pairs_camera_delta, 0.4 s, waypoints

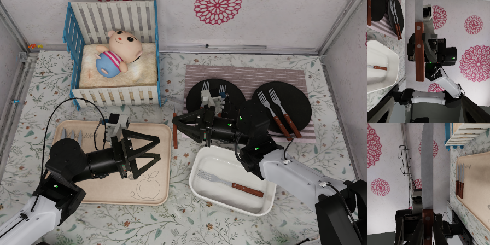R -13 -1 711, -97 -17 16, 5 51 86, 13. L -68 63 655, 96 -22 19, 6 -50 -86, 89. Camera 858, 3 -45 -89

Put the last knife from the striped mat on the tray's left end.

R: position x=-4 y=+0 z=-28 rotation rx=+2.7 ry=-4.1 rz=+0.4 grip=-13 | L: position x=+24 y=-16 z=+1 rotation rx=+2.3 ry=+0.3 rz=-2.4 grip=+1
